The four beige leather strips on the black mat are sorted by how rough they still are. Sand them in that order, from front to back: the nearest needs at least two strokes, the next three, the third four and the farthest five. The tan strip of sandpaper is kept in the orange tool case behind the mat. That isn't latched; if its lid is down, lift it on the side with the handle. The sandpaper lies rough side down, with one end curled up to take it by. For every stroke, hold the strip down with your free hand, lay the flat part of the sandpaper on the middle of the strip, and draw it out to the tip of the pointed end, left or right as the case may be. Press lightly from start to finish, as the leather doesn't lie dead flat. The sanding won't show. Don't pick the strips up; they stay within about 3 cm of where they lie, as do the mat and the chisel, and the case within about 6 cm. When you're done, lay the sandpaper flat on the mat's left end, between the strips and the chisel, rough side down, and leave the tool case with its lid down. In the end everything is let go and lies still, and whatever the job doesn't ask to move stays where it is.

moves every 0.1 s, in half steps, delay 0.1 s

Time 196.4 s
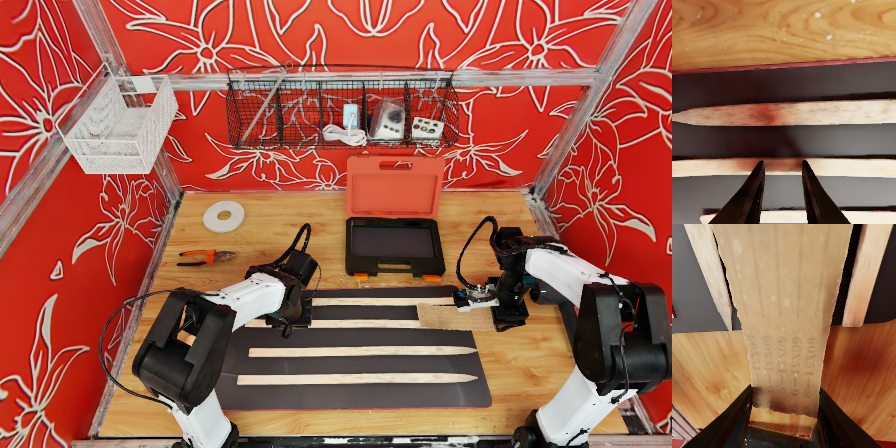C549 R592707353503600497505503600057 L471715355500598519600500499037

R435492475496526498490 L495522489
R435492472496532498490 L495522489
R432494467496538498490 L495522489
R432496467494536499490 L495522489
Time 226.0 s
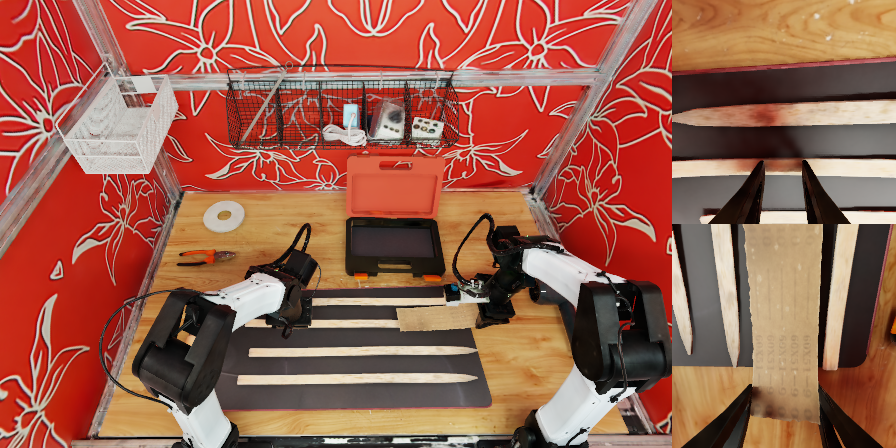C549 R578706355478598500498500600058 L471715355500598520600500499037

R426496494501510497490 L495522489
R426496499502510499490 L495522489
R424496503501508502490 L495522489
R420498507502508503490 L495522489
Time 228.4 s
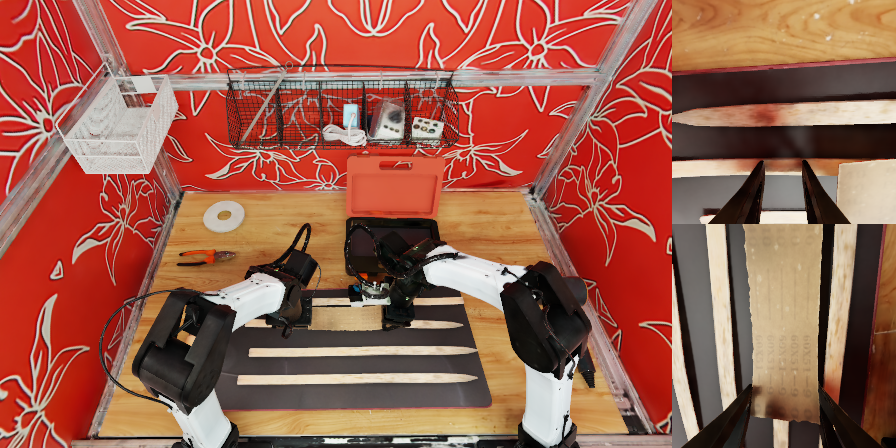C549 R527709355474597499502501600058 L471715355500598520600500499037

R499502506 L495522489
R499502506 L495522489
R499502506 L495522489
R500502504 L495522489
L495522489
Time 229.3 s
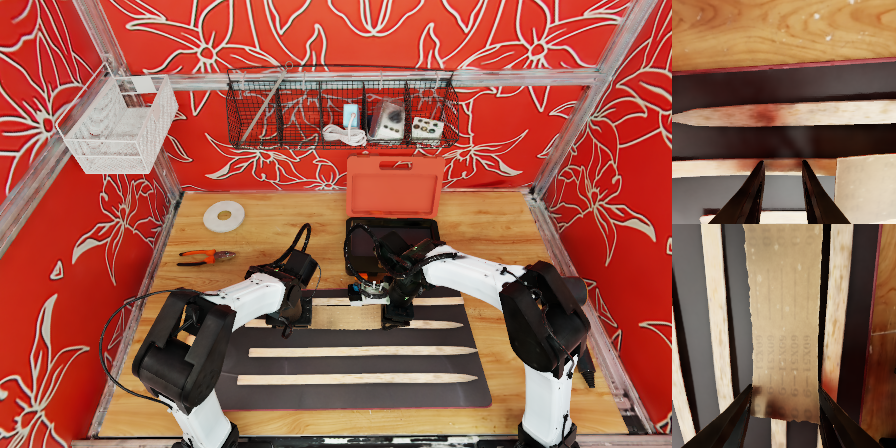C549 R526710355474597500503500600058 L471715355500598520600500499037

L495522489
L495522489
R501508497 L495522489
R502514496 L495522489
R507520496 L495522489
R514526492 L495522489
R524528490 L495522489
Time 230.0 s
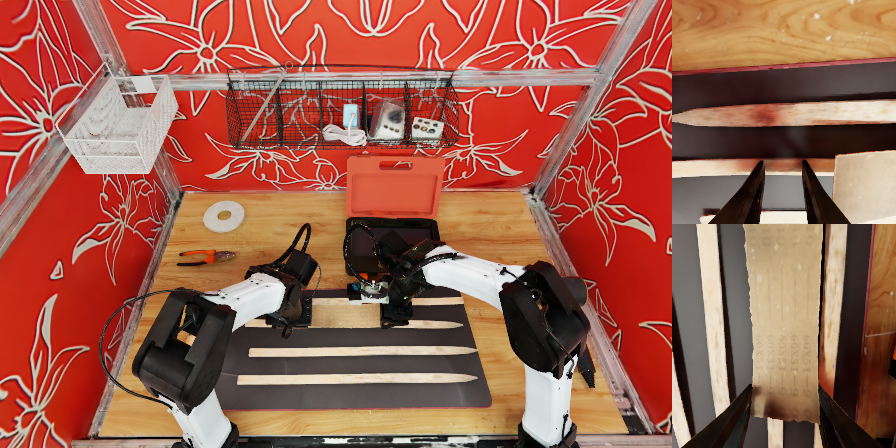C549 R526710356473596502502499600058 L471715355500598520600500499037

R532526492 L495522489
R542520492 L495522489
R553512495497500499490 L495522489
R564504493 L495522489
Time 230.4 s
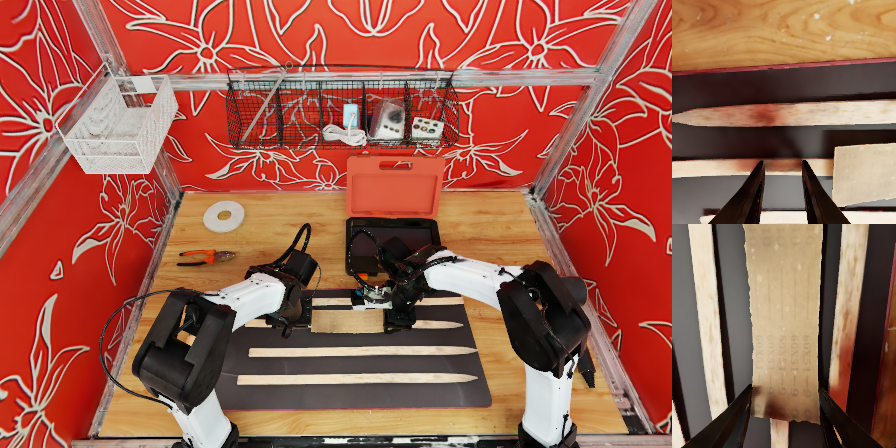C549 R528714355473596500503501600058 L471715355500598520600500499037

R575498491500498500490 L495522489
R584496488500498500490 L495522489
R584496488 L495522489
R580496485501496502490 L495522489
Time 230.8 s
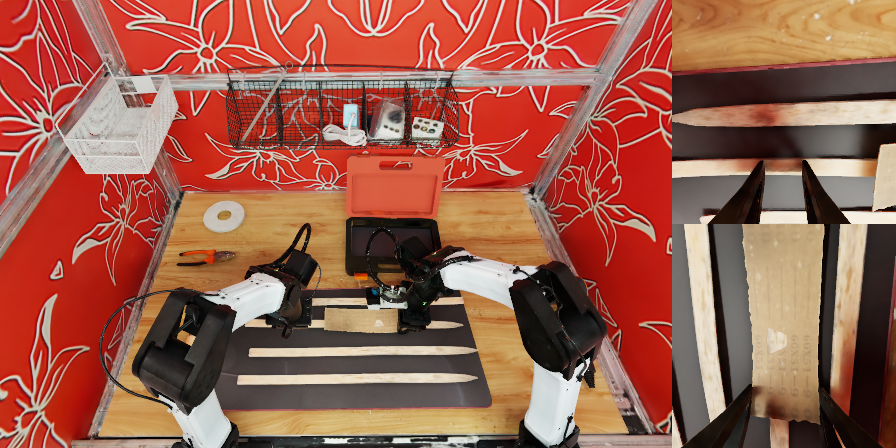C549 R538715355472596500504502600058 L471715355500598520600500499037

R576496486 L495522489
R576498486 L495522489
R574498487502494499490 L495522489
R574498487501494497490 L495522489
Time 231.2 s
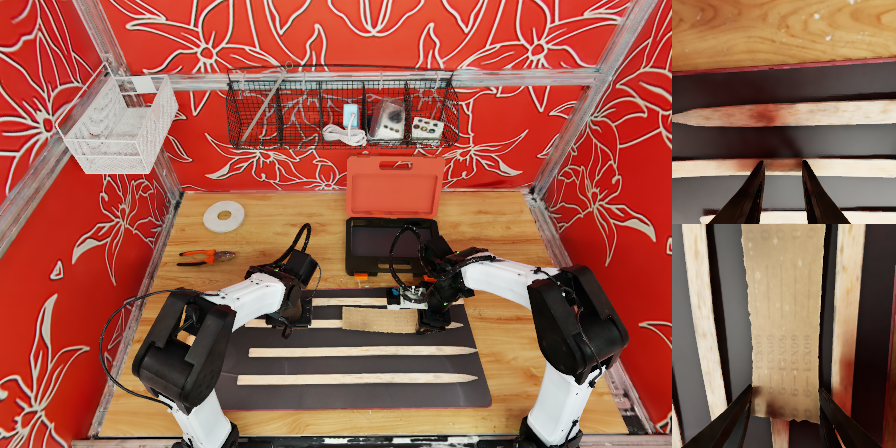C549 R548715355471596500505501600058 L471715355500598520600500499037

R573496485500494493490 L495522489
R574496482499494491490 L495522489
R576494479498494489490 L495522489
R578496477498494489490 L495522489
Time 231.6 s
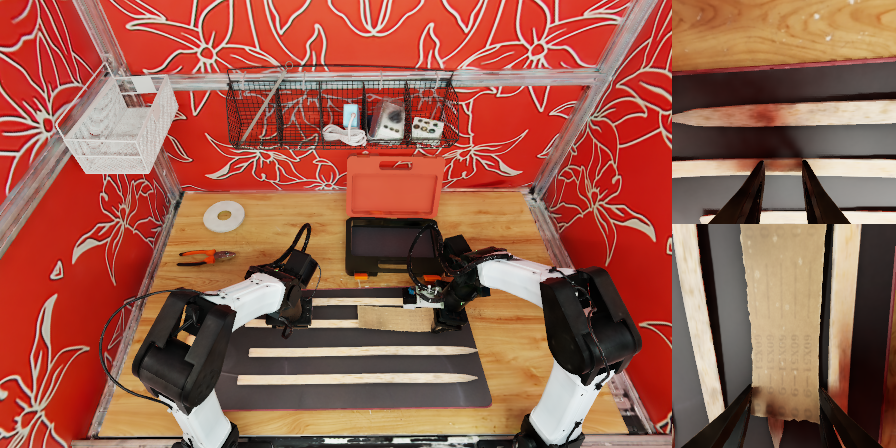C549 R558715356473596501505500600058 L471715355500598520600500499037

R580496476497494488490 L495522489
R577496476497494488490 L495522489
R577496476497494488490 L495522489
R577498473495494489490 L495522489
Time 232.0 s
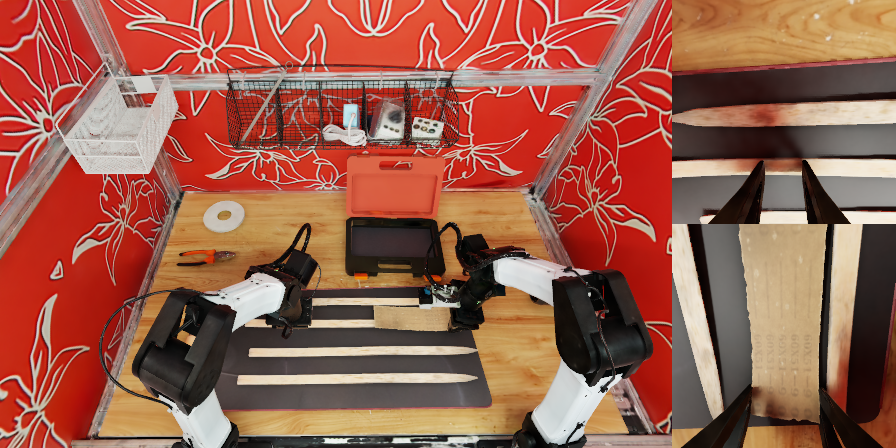C549 R568715356477597502505499600058 L471715355500598520600500499037

R577498473496494490490 L495522489
R576500471495494496490 L495522489
R576502471496494498490 L495522489
R576502471496494498490 L495522489
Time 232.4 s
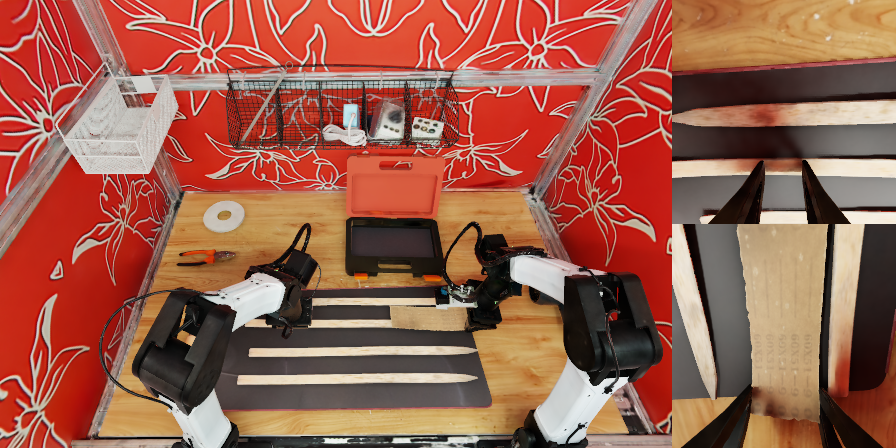C549 R578715356479598502506499600058 L471715355500598520600500499037

R572500472495492496490 L495522489
R569500471494492494490 L495522489
R569500471494492494490 L495522489
R570498473494492494490 L495522489
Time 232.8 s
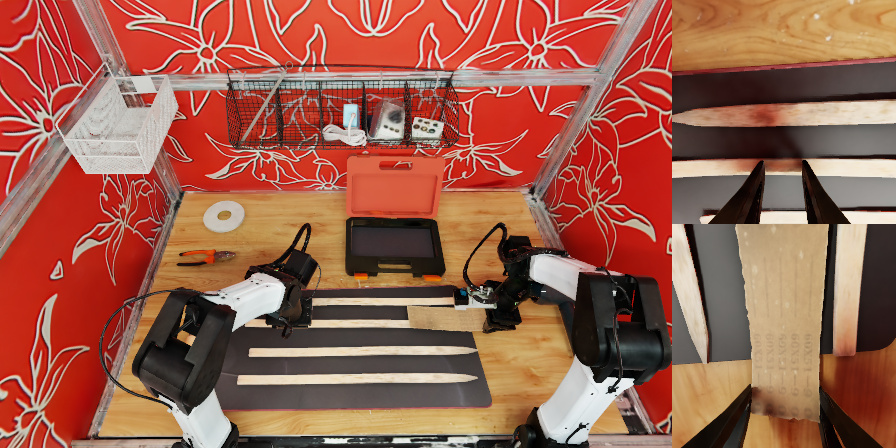C549 R589715356479598503506499600058 L471715355500598520600500499037

R570498476495492496490 L495522489
R562494478493492497490 L495522489
R548490479494492499490 L495522489
R528478478494492501490 L495522489
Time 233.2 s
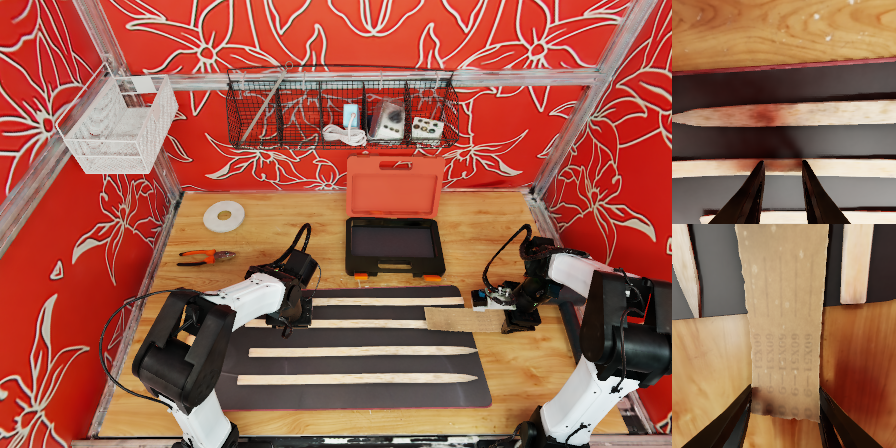C549 R600715356482598503505497600058 L471715355500598520600500499037

R512466474492494503490 L495522489
R499456475492494503490 L495522489
R494448475492496503490 L495522489
R475456475494498501490 L495522489
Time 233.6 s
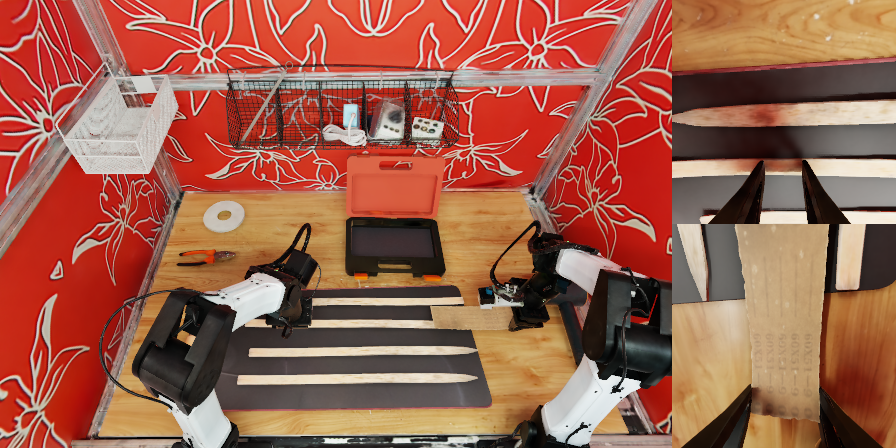C549 R602711356482598502504499600058 L471715355500598520600500499037

R456466475494498499490 L495522489
R430476475493498497490 L495522489
R416482475493502497490 L495522489
R415486473492506495490 L495522489
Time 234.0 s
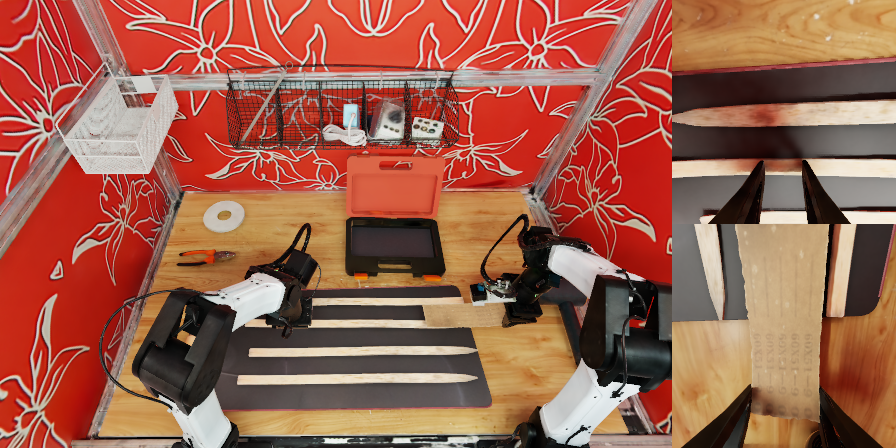C549 R595708356483599502499498600058 L471715355500598520600500499037

R418488474493508497490 L495522489
R419490475493510497490 L495522489
R422492478494510499490 L495522489
R421492483496512500490 L495522489
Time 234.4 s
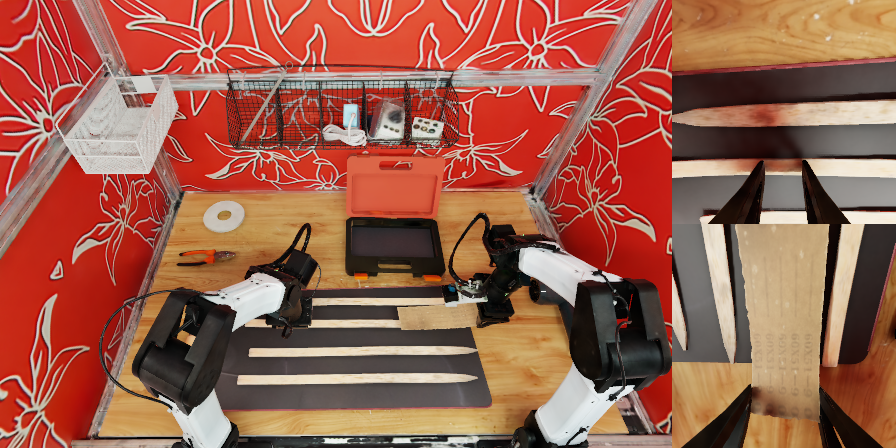C549 R579707355485599499498500600058 L471715355500598520600500499037

R420492489498512504490 L495522489
R419492494499510506490 L495522489
R416494498499510506490 L495522489
R412498498497510507490 L495522489
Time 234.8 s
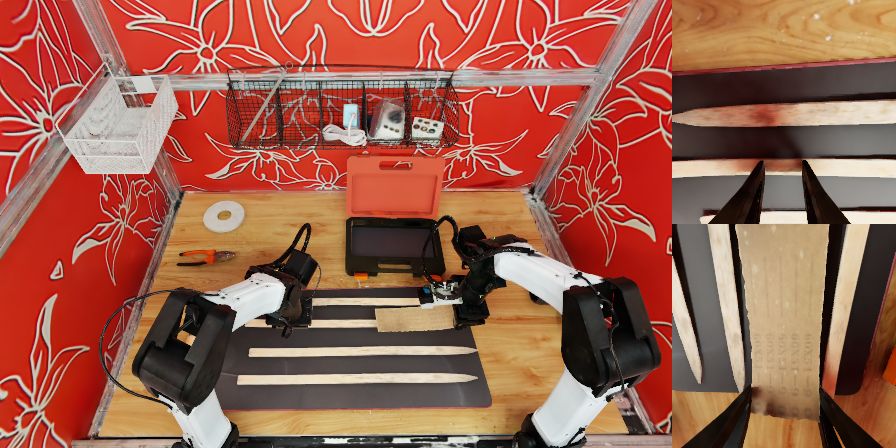C549 R566706354485599500498500600058 L471715355500598520600500499037

R414500497495510508490 L495522489
R411500497495510510490 L495522489
R411500497495510510490 L495522489
R411500497495508510490 L495522489
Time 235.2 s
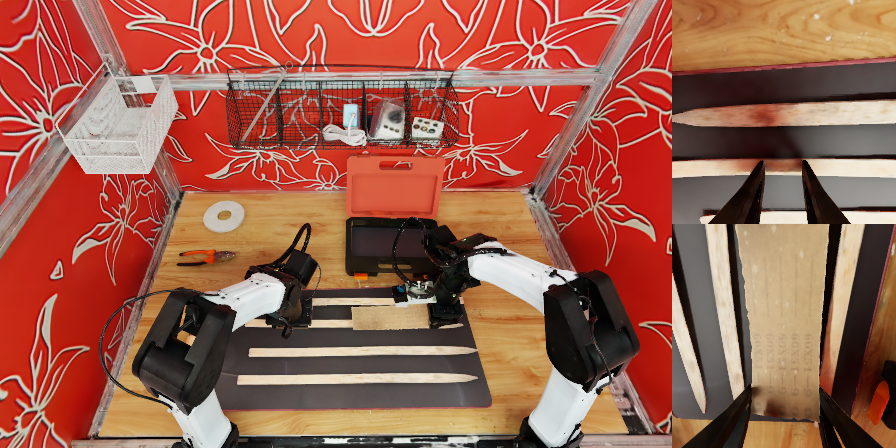C549 R551706355483599500499500600058 L471715355500598520600500499037

R415504496496508509490 L495522489
R425506497495508508490 L495522489
R438508499496508505490 L495522489
R448506499496506505490 L495522489
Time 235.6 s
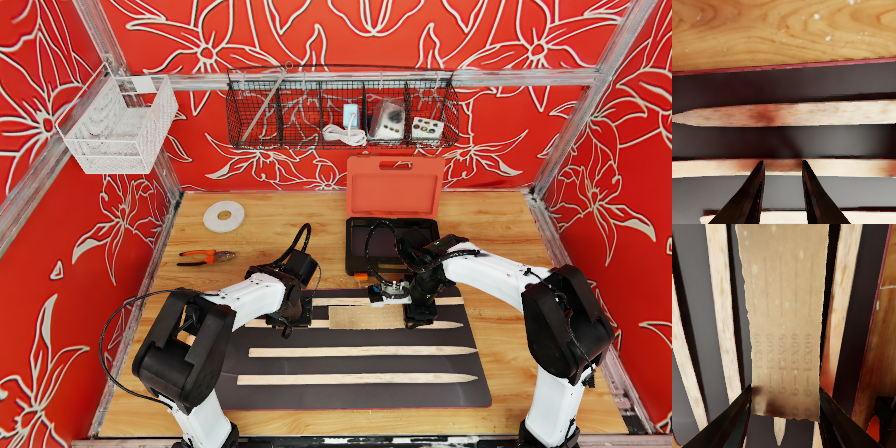C549 R538707355481598500500500600058 L471715355500598520600500499037

R457506499496506505490 L495522489
R475502497496504505490 L495522489
R479502497498504504490 L495522489
R481502496 L495522489
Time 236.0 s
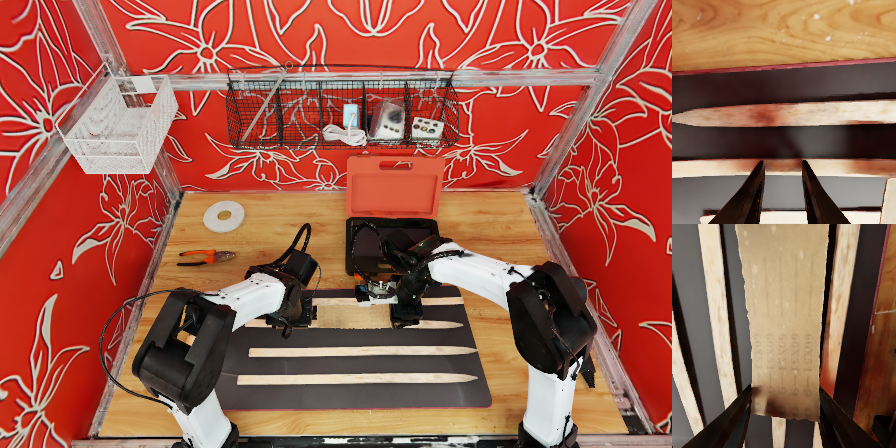C549 R532708355480598500501500600058 L471715355500598520600500499037

R476504496 L495522489
R477504498 L495522489
R480504498 L495522489
R480504498 L495522489
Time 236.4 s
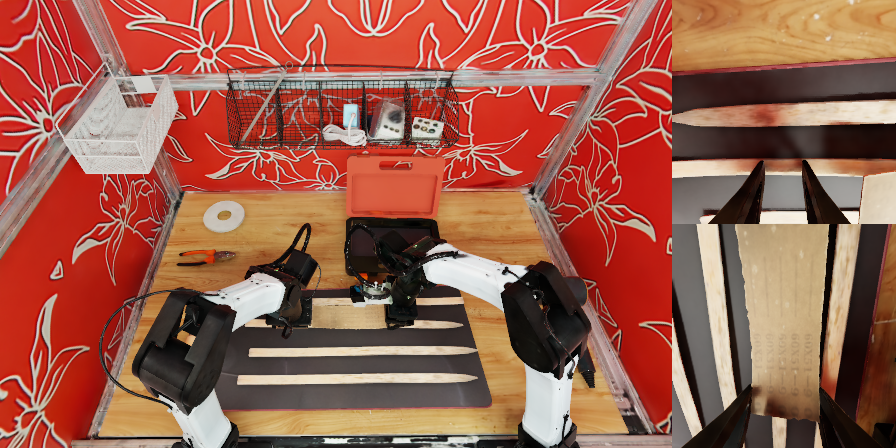C549 R529709355480598500502500600057 L471715355500598520600500499037

R485504498 L495522489
R489502497 L495522489
R496500498 L495522489
L495522489
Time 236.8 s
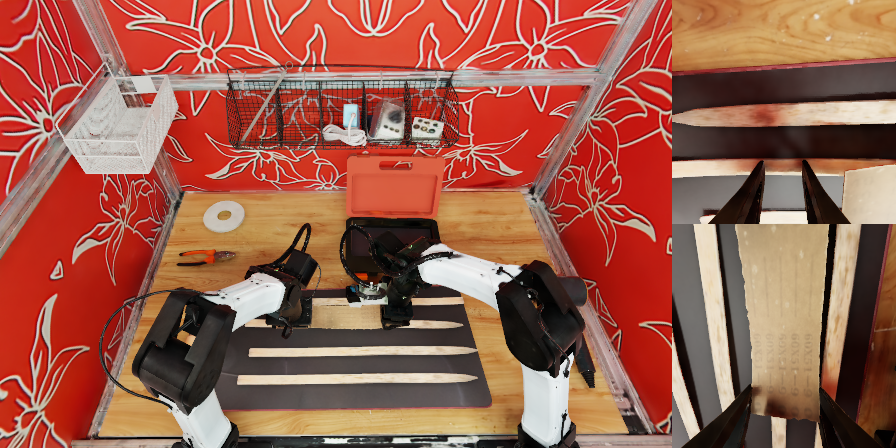C549 R527709355480598500502500600057 L471715355500598520600500499037

L495522489
R498500497 L495522489
L495522489
L495522489
L495522489
L495522489
L495522489
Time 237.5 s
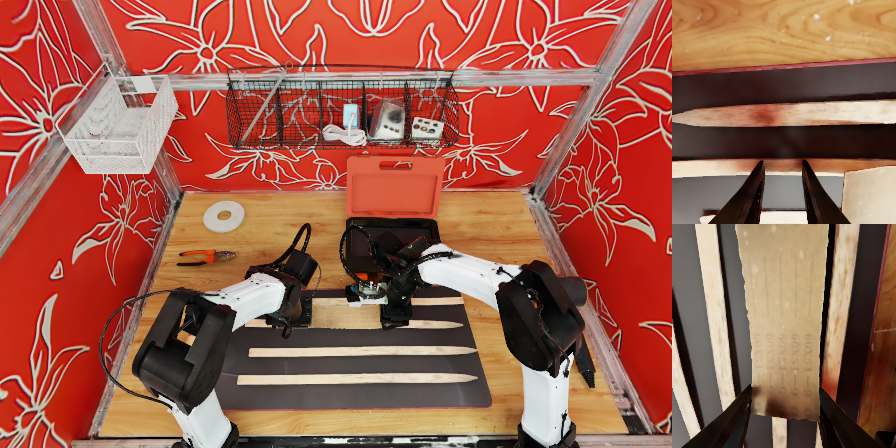C549 R527709355479598500502501600057 L471715355500598520600500499037

L495522489
L495522489
R502490499 L495522489
R500480500 L495522489
R505480492499506498490 L495522489
R508484486498510497490 L495522489
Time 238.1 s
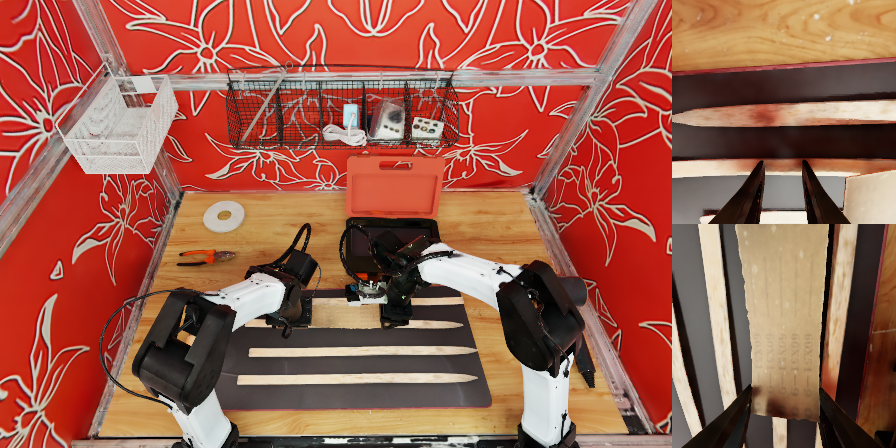C549 R526708355479598500503501600057 L471715355500598520600500499037

R517486471498522497490 L495522489
R524484455498532497490 L495522489
R532478442500542496490 L495522489
R532470445504548495490 L495522489
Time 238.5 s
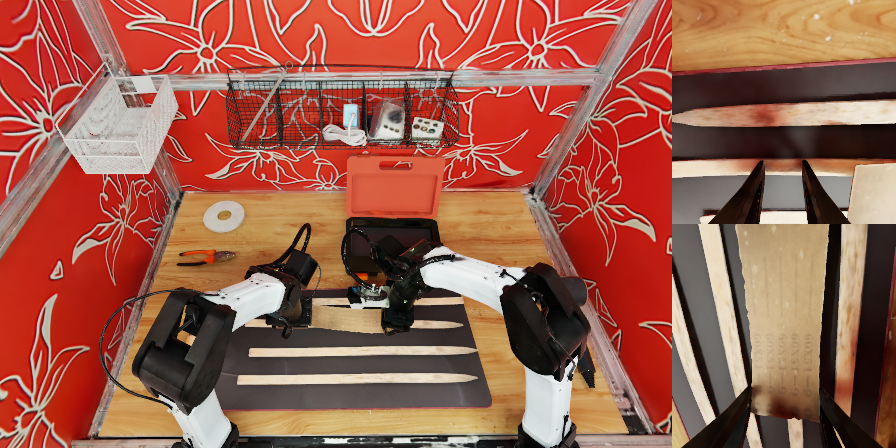C549 R529709350481598497513505599057 L471715355500598520600500499037

R530472453506552494490 L495522489
R532480457506554494490 L495522489
R530490460505554492490 L495522489
R531496462506556491490 L495522489
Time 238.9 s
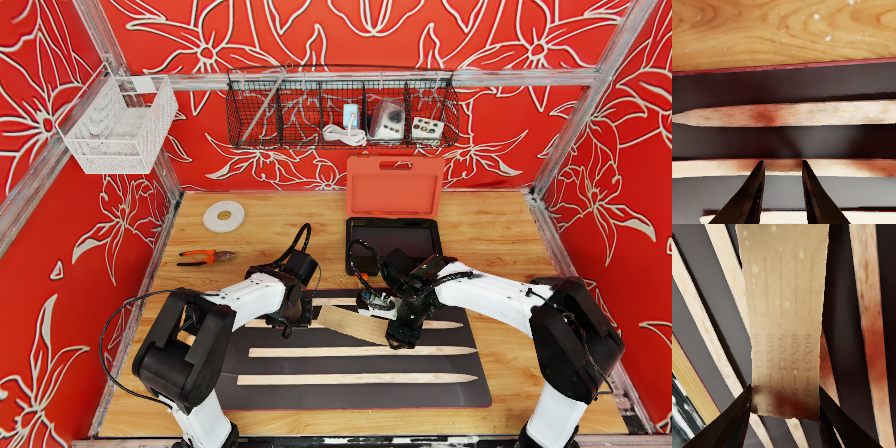C549 R532706341483599500536506593057 L471715355500598520600500499037

R528500469506556491490 L495522489
R529502470507556493490 L495522489
R524508478507550493490 L495522489
R521514485508542495490 L495522489
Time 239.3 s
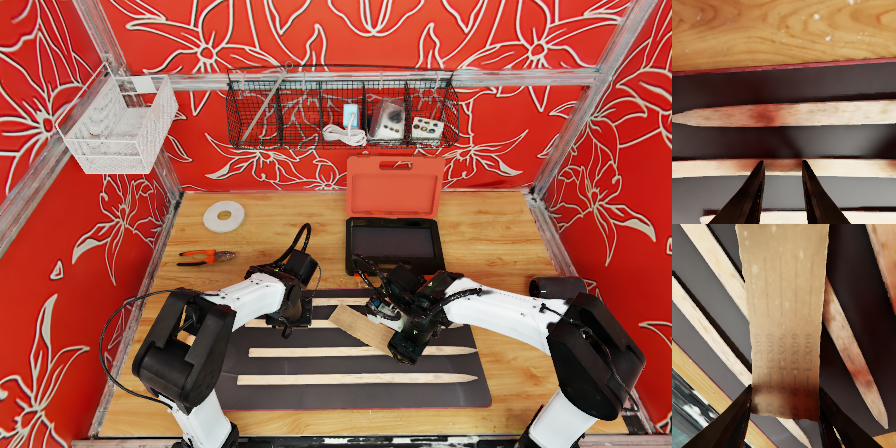C549 R536708333488599502558505581057 L471715355500598520600500499037

R514508496510528496490 L495522489
R511510503511518498490 L495522489
R507508507512510500490 L495522489
R506508506510506501490 L495522489
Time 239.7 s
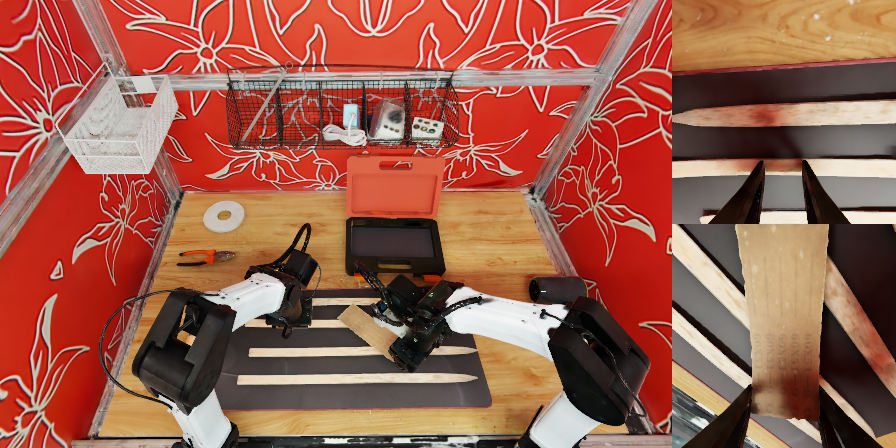C549 R537711331491600503569504572057 L471715355500598520600500499037

R506506506510504501490 L495522489
R506506506509502499490 L495522489
R508504505508502497490 L495522489
R509502504508500497490 L495522489
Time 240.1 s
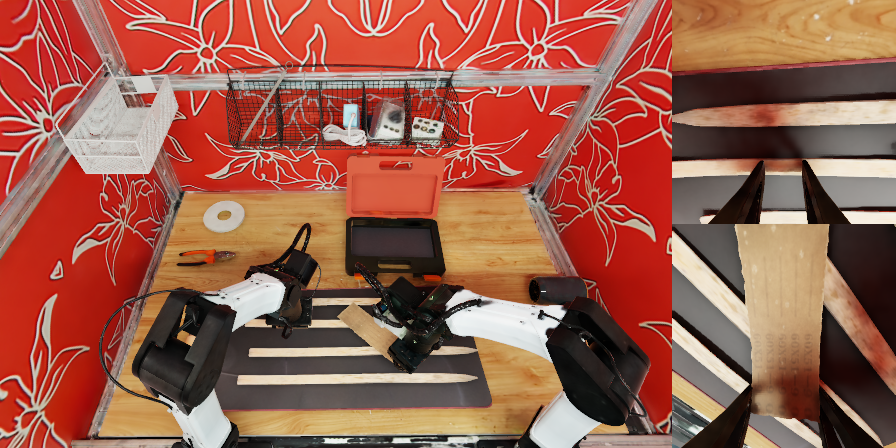C549 R537712331490599504570504571057 L471715355500598520600500499037

R509500504508500497528 L495522489
R511500503507500496528 L495522489
R511500503507500496520 L495522489
R511500503507500496500 L495522489
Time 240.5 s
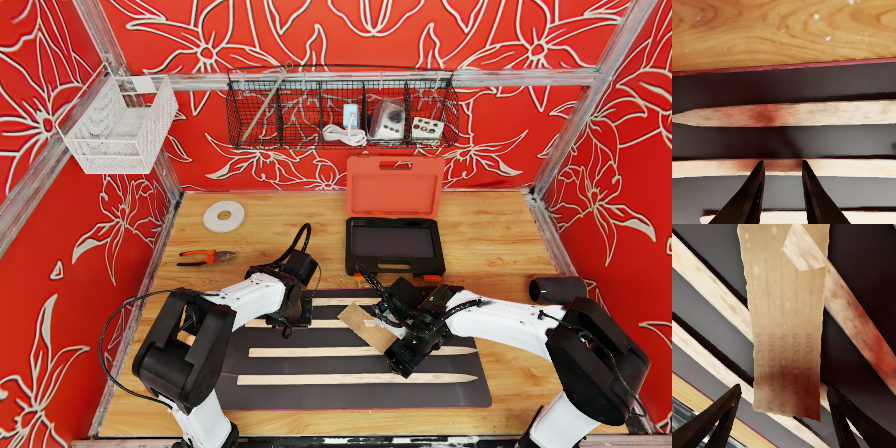C549 R537712332489599505571504571084 L471715355500598520600500499037

R508498502505500497500 L495522489
R505496504 L495522489
R500492504 L495522489
R499494503 L495522489
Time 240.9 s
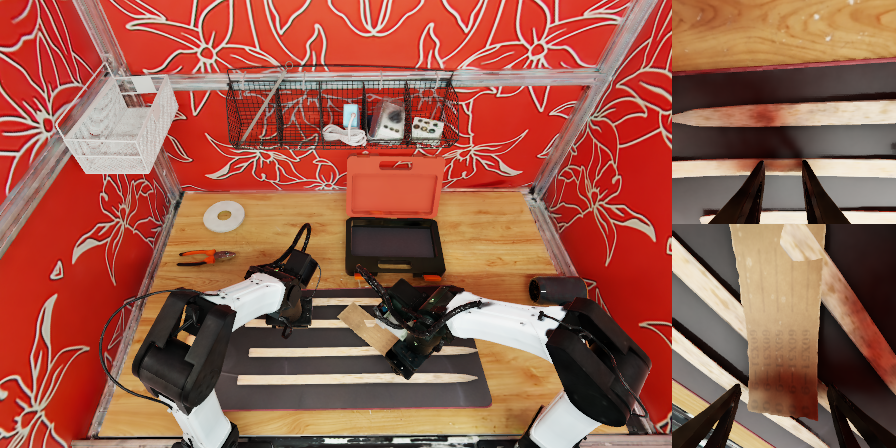C549 R538713332491599506571502571084 L471715356500598520600500499037

R498496501505500504500 L495522489
R498500501509498506500 L495522489
R495498503518498514500 L495522489
R490496511525498522500 L495522489
